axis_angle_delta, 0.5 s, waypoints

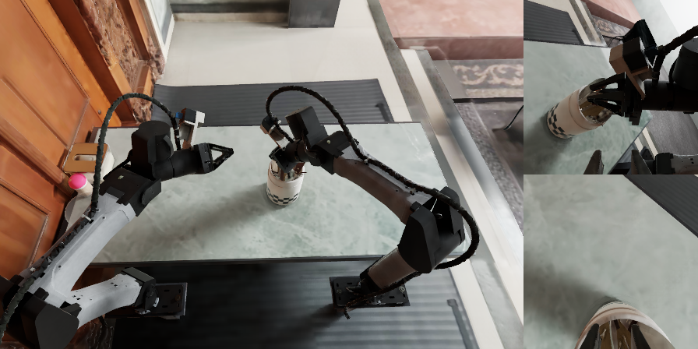R 348 -57 196, 47 45 -76, 72 -70 3, 25. L 279 72 307, 46 -82 -34, -43 -55 72, 23. Camera -132 10 892, 51 -3 -86, -4 -100 1

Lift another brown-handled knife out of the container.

right position: 0.1 0.1 0.5; rotation: 0.99 0.12 -0.05 0.3; gripper: 0.6
left position: 0.0 0.0 0.0; rotation: -0.20 -0.42 0.89 0.1; gripper: 2.4
